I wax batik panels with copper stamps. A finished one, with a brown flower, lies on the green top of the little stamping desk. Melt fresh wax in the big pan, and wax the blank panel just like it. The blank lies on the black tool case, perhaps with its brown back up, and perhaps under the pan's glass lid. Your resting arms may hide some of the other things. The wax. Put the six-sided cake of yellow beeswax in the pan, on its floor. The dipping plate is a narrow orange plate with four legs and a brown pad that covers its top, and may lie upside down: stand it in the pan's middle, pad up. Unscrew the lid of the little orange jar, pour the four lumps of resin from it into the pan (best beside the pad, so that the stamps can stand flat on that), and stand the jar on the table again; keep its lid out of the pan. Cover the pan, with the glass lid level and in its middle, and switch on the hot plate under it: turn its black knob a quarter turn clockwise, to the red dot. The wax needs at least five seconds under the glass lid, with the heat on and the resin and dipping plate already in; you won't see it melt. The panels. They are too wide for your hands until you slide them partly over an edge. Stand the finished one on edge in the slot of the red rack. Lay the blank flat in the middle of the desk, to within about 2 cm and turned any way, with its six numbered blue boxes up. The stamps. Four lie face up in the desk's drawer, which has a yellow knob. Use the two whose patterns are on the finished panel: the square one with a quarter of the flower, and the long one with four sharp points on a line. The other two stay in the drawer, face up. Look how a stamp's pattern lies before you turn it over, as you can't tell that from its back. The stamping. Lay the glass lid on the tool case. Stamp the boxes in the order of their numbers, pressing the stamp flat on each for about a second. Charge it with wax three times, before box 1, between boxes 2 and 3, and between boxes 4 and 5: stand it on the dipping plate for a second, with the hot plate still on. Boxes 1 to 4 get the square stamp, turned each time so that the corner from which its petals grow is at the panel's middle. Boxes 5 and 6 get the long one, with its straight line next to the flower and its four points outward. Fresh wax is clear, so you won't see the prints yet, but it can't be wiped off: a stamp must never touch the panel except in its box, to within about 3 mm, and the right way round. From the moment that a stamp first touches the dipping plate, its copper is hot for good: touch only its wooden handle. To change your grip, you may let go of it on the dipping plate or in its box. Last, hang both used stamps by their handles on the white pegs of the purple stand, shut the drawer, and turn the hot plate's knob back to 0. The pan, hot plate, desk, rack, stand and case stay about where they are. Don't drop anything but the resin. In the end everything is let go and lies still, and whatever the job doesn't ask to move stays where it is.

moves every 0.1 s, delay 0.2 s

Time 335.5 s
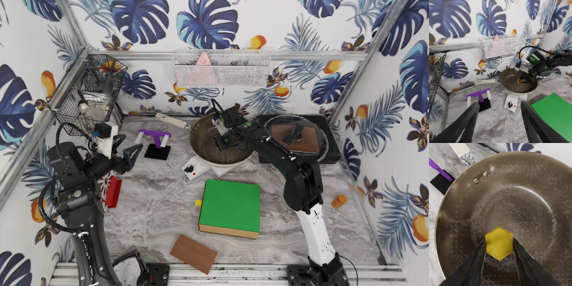C551 R507692404468582548585502553043 L438633359551517585586500449064

R508524522505503500490
R506527518504503500490
R505524513504503500490
R502518510505502501490
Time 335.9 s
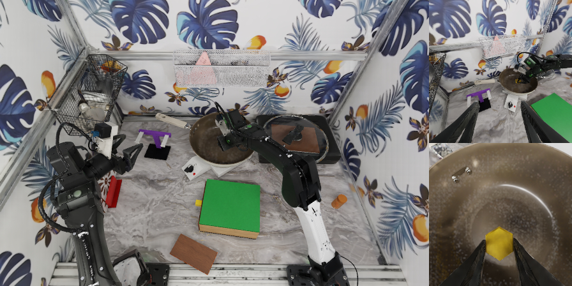C551 R510700409469581550586501551043 L438633359551517585586500449064

R500513509505501501490
R500507509505501501490
R501505506504501500490
R503504503502501499490
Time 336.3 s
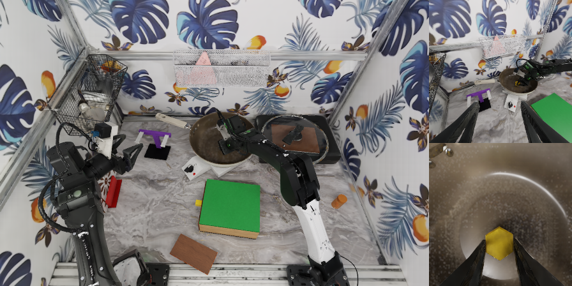C551 R511708411470581550587501550043 L438633359551517585586500449064

R503506501
R504506501501501499490
R504508499500501498490
R505508499
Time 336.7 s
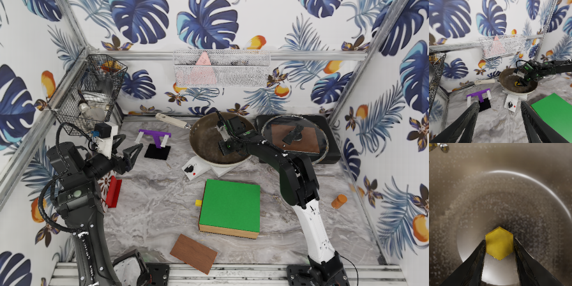C551 R511710411470581550587501550043 L438633359551517585586500449064

R504506500
R504504501
R503501502
R503501501
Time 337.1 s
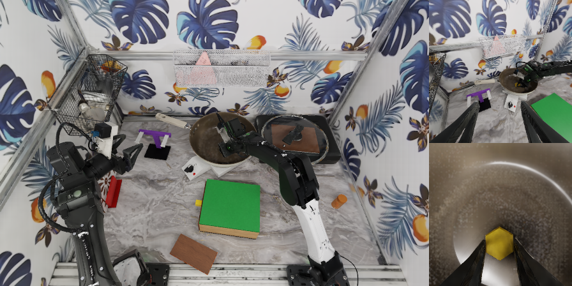C551 R512712410471582549587501550043 L438633359551517585586500449064

R503501501
R503501501
R503501501
R503501499
R504501499
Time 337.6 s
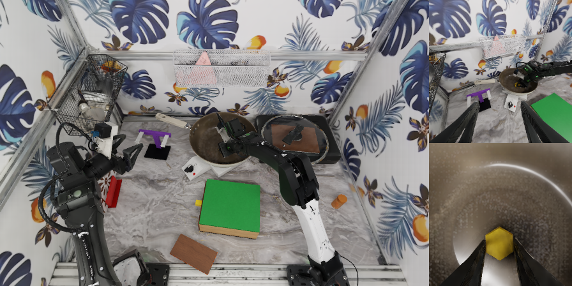C551 R511712411470581550586501550043 L438633359551517585586500449064

R503501498
R503501498
R503501498
R503501497
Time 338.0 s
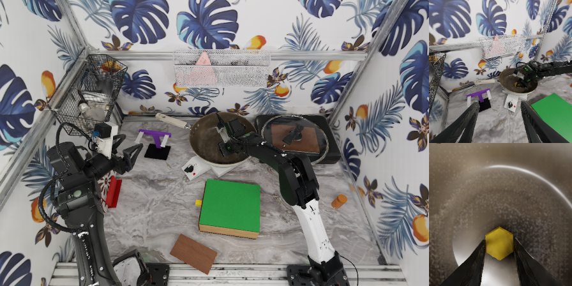C551 R511712411470581551586501550043 L438633359551517585586500449064

R503501498
R503501498498501499525
R503501498498501499525
R503501498498501499523
R498496502
R497495502
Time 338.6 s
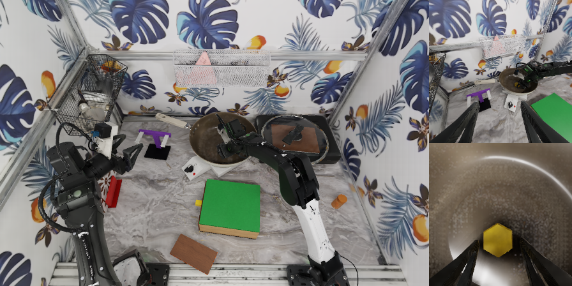C551 R513713410472582549587500550067 L438633359551517585586500449064

R497495502
R497487503503500502500
R497479503504500503500
R497464496503499504500
R496450490503497505500
R492434480503496507500
R487424473504494509500
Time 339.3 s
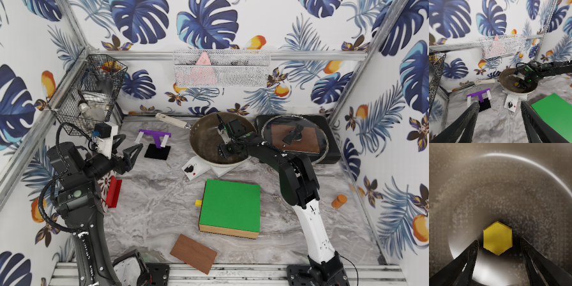C551 R513712409473583548587499550067 L438633359551517585586500449064

R481427462505493510507
R476436453504492510507
R473452449503492508506
R473463452503493508500
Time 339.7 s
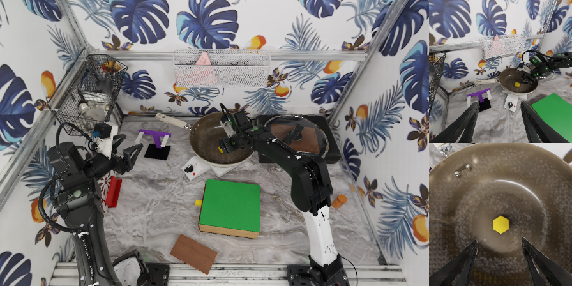C551 R514693402468580551586501551072 L438633359551517585586500449064

R477470458503494508500
R479474460503495507500
R478473461504495508500
R477472460505495508500
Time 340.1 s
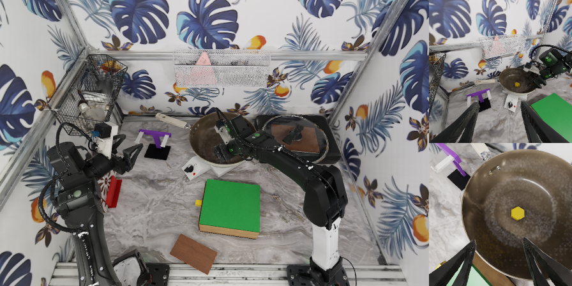C551 R508685387463579548582504557076 L438633359551517585586500449064

R477474459506495509500
R478475461506496509500
R479478461506497508500
R478479462506497508506
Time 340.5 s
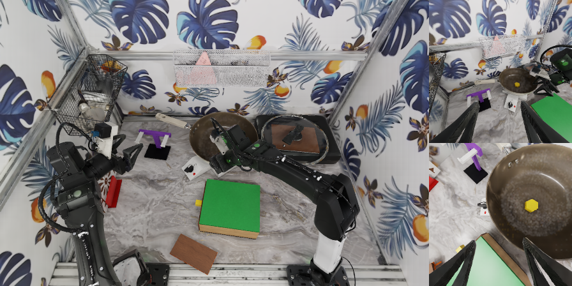C551 R503683372458579545578506562076 L438633359551517585586500449064

R478481461507497508506
R479483461506497509500
R479484462506497509500
R479485463506497509500
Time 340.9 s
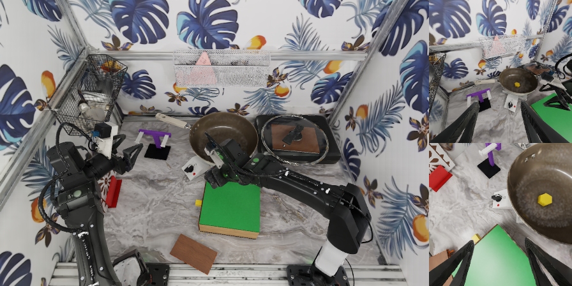C551 R499682358455578544575506566081 L438633359551517585586500449064

R478485462506497509500
R483485476506498509500
R483486476506498509505
R482488473506498509505
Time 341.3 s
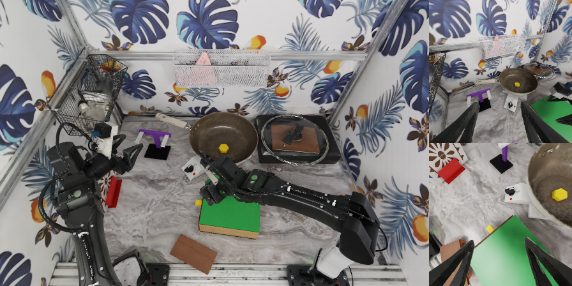C551 R494683344452577542571506570081 L438633359551517585586500449064

R480490464505497509500
R481487472504497509500
R482487474504497509500
R482489473505498510500
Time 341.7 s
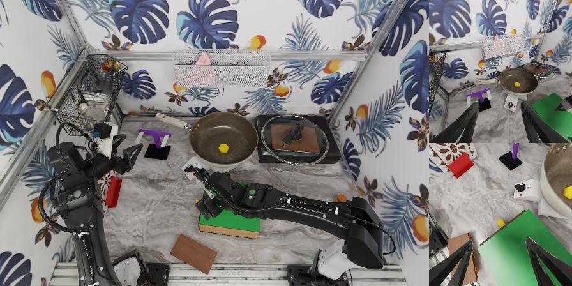C551 R491685333450576542568505573086 L438633359551517585586500449064

R481493464505496509500
R482491471504496509500
R482490474504497510505
R481492473505496510505
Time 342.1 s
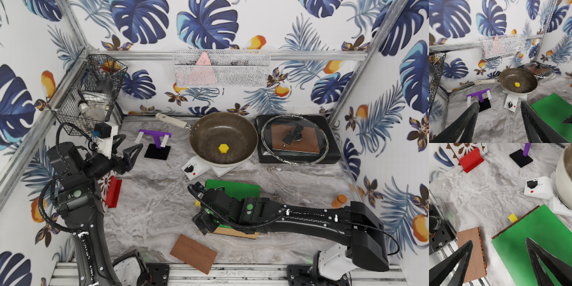C551 R488688323447575540564504577086 L438633359551517585586500449064

R479497465505495510500
R481493471504495509500
R480496475504494510500
R479501475505492510500
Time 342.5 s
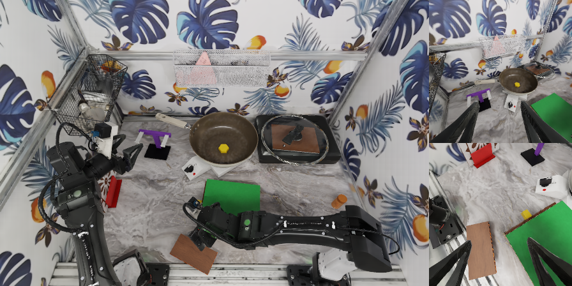C551 R485691313444573539559503581090 L438633359551517585586500449064

R478509468506489509500
R479505472505491507500
R481511479504492507500
R484517484503494506500
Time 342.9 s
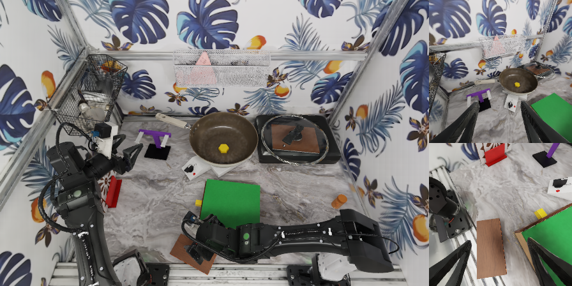C551 R482694305439570536552502585090 L438633359551517585586500449064

R487519485503494505500
R487520487502495505500
R487514492502496507500
R487512495502497507500
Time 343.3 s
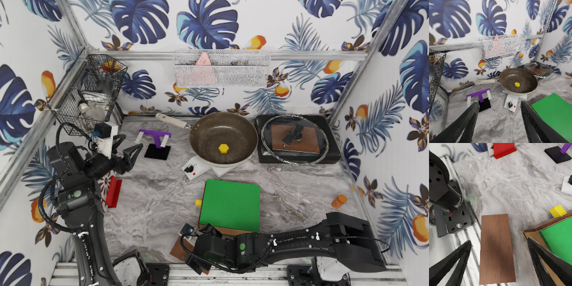C551 R480702300437571533548501588090 L438633359551517585586500449064

R487509495502498507500
R489506496501498506500
R492503495501498505500
R494502495501498503500
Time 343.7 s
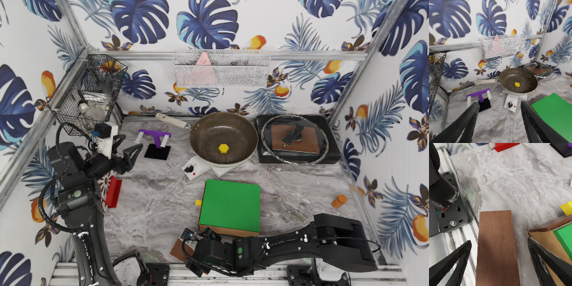C551 R480709300437570533547500588090 L438633359551517585586500449064

R495503495501498502500
R495505495501498502500
R497507495501498501500
R496506495
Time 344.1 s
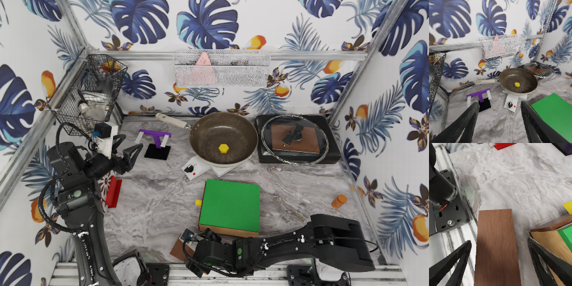C551 R480710300437570533547500588090 L438633359551517585586500449064

R495502495501498502500
R494499495501498503500
R493498496501498504500
R493498495501498504500
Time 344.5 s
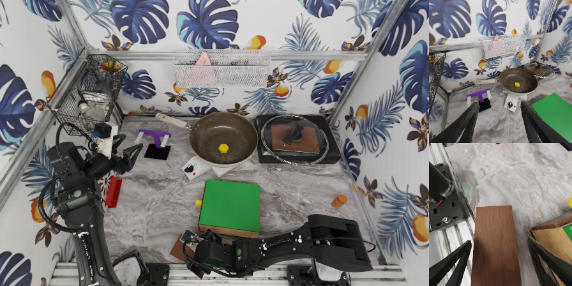C551 R481713300438572533547500588090 L438633359551517585586500449064

R493498495501498504500
R494498496501498503500
R496498497
R498499499
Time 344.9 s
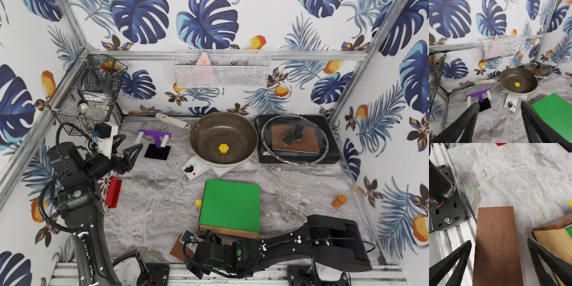C551 R480712299437570533546500589090 L438633359551517585586500449064

hold
hold
hold
hold
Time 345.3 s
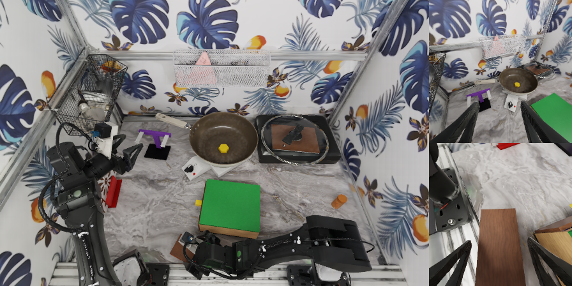C551 R479712299435569533545500589090 L438633359551517585586500449064

R499501500
R498502500500500501500
R498506500
R498507499
R499509499
R499509499500499502500
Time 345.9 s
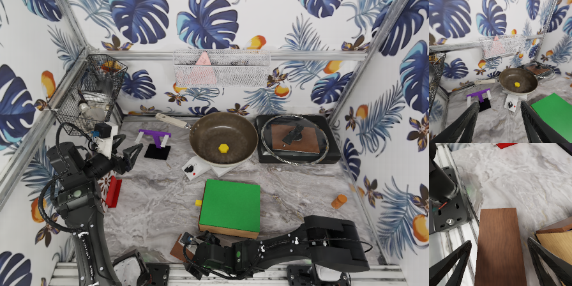C551 R479714298435569533545500589090 L438633359551517585586500449064

R498509500
R498509500
R498507500500499501500
R500506500500499500500
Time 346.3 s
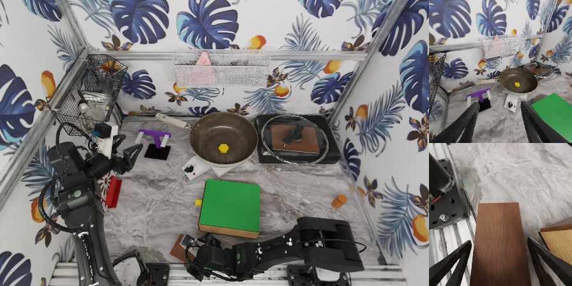C551 R480718298435569532545500589090 L438633359551517585586500449064

R500502500
hold
hold
hold
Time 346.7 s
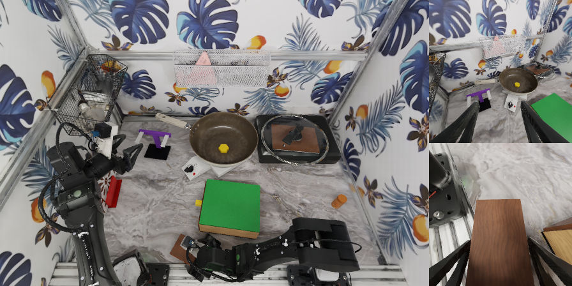C551 R480720298435569532544499590090 L438633359551517585586500449064

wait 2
R500500500499500500460
R499500500499500500460
R500500500499500500460
R500500499499500500460
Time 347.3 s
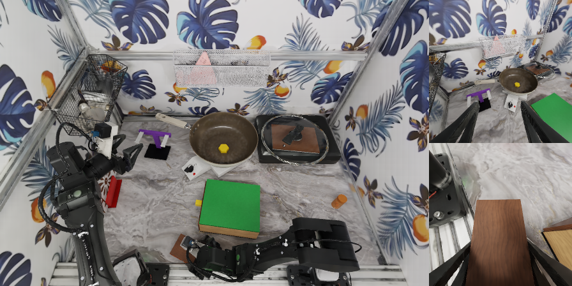C551 R480720298435569532544499590078 L438633359551517585586500449064

R500500499499500500460
R500491500499500502490
R501482500500500503490
R506469503502501501490
R511455505505502500490
R510437511508502500490
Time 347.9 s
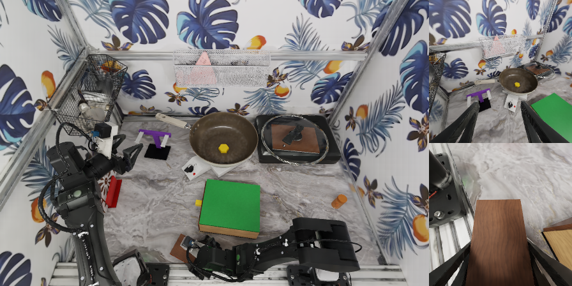C551 R480719298436569532544499590078 L438633359551517585586500449064

R507426516510502499490
R503419523512502499490
R503418527512501499490
R508424536512501499490
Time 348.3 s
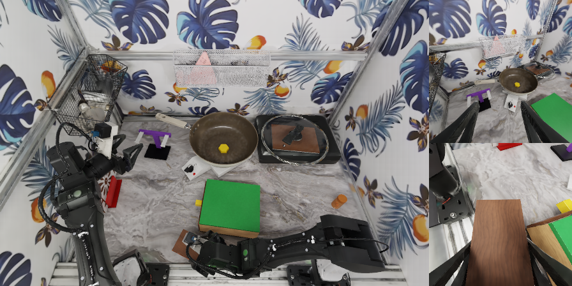C551 R483705299437570534543495590078 L438633359551517585586500449064

R512429541511500498490
R513435548511499499490
R512438550510497500490
R511448547508495501490
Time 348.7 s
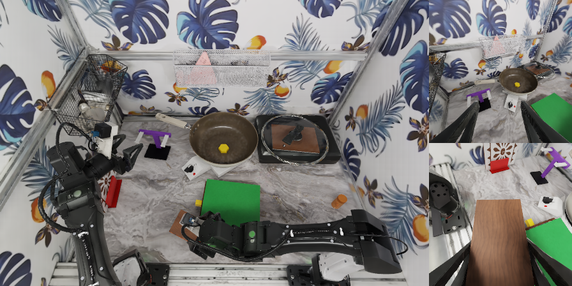C551 R484685310438567541544487589078 L438633359551517585586500449064

R510455541507494502490
R508459537506493503490
R504465522505494504490
R502466523505494505490
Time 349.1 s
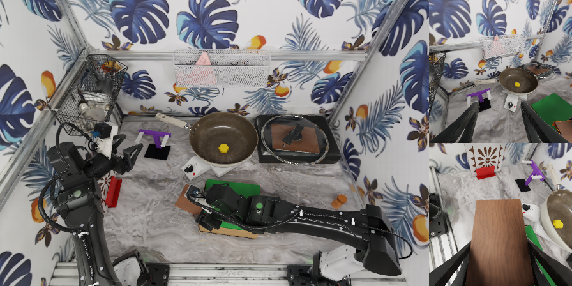C551 R488675327440566544543480588078 L438633359551517585586500449064

R502468528505495506490
R503468536505495506490
R501471531505497506490
R500476530505496505490
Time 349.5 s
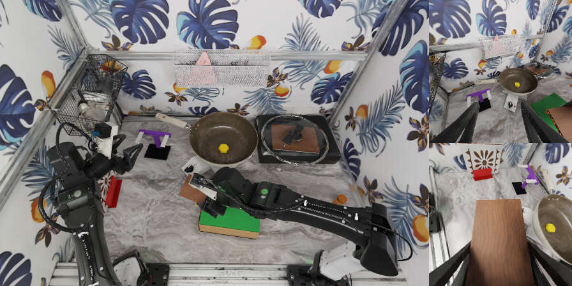C551 R491671335438566543540479589078 L438633359551517585586500449064

R500481531504495504490
R501480538504494504490
R501478532504496505490
R500480530504495505490
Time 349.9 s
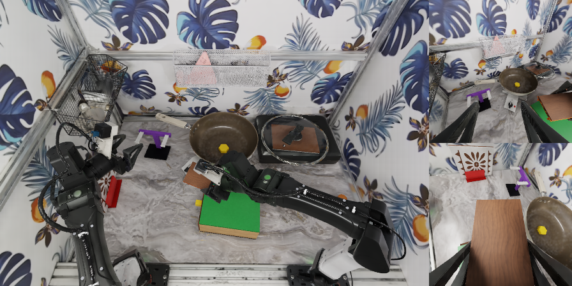C551 R494670347438565544540478589078 L438633359551517585586500449064

R500483530503494505490
R501485538503494505490
R502485531503496504490
R502487529503495504490
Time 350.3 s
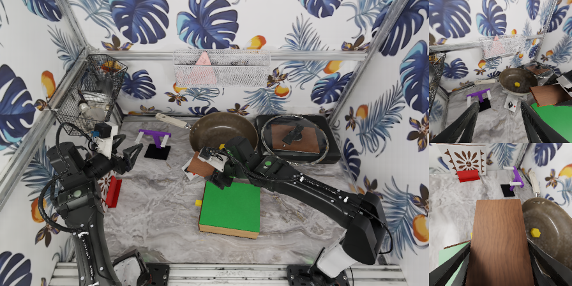C551 R496670358437565543539478590078 L438633359551517585586500449064

R501487530503494504490
R502489536502493504490
R502489529502495504490
R503492528501495504490
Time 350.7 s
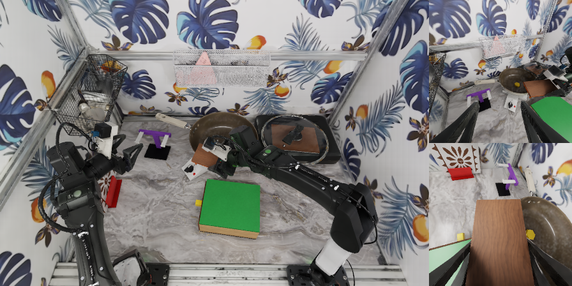C551 R499672369436565541537479591078 L438633359551517585586500449064

R502494527501493504490
R501495534500492504490
R502493527501494504490
R504497525500494504490
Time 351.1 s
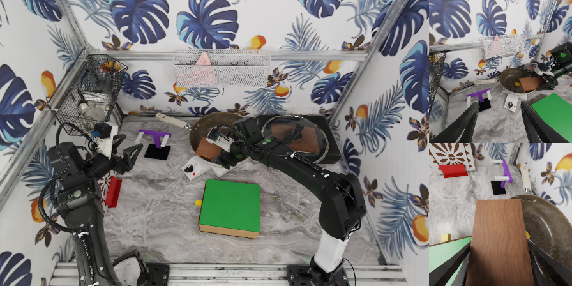C551 R502675379435566538535481592078 L438633359551517585586500449064

R503499524498493504490
R501501531498492505490
R501499523499493504490
R504505520496493504490
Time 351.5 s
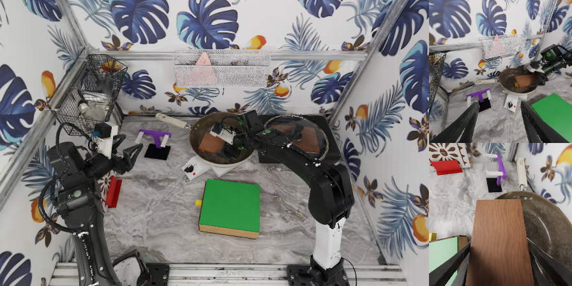C551 R505680390434566535533484593078 L438633359551517585586500449064

R503507518494491504490
R502509525494490505490
R504517524492491505490
R506523520490491505490
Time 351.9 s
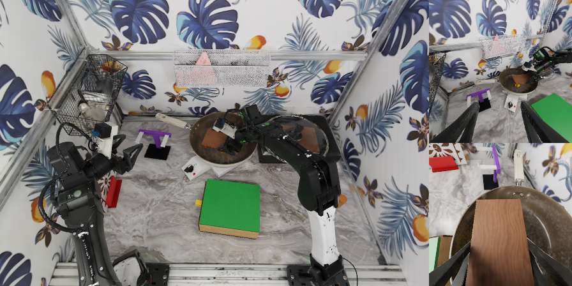C551 R507686399431567529530489595078 L438633359551517585586500449064

R503523513489491506490
R499516512495492506490
R497510510499494506490
R495502510503496506490
